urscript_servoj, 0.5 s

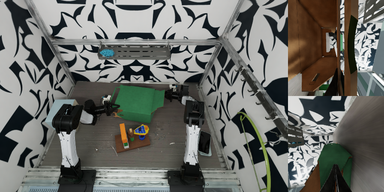R joints -7 148 105 6 -73 55, 577 -207 75, 34 92 -18, -8 -16 -98, 0. L joints -5 126 52 74 72 -90, 412 113 126, 23 -97 0, 1 0 100, 2. Camera -114 -63 914, 62 0 -78, 1 -100 1
servoj([-0.1137, 2.5853, 1.8388, 0.0982, -1.2748, 0.9571]) # right
rq_move(255) # right
servoj([-0.0805, 2.2000, 0.9126, 1.2927, 1.2640, -1.5746]) # left
rq_move(248) # left

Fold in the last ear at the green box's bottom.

servoj([-0.0906, 2.4783, 1.6147, 0.2540, -1.2477, 0.9970]) # right
servoj([-0.0840, 2.2018, 0.9178, 1.2854, 1.2808, -1.5806]) # left
rq_move(255) # left
